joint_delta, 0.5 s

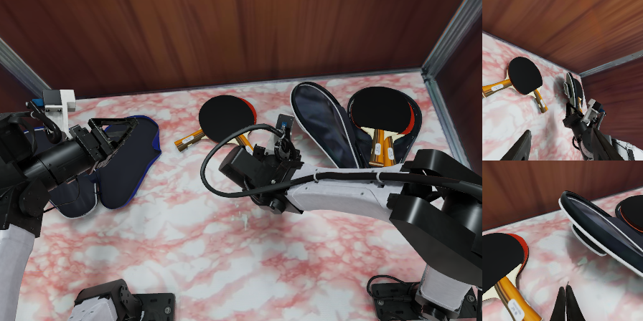R joints 56 110 65 -14 59 59, 348 -49 110, 86 -25 -44, -32 -95 -7, 0. L joints 13 57 50 -27 50 -31, 298 243 284, 69 -63 -35, -14 -59 79, 57. Camera 0 2 729, 44 6 -89, -3 -100 -9

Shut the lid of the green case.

R481517479546522454500 L500500500500500500499
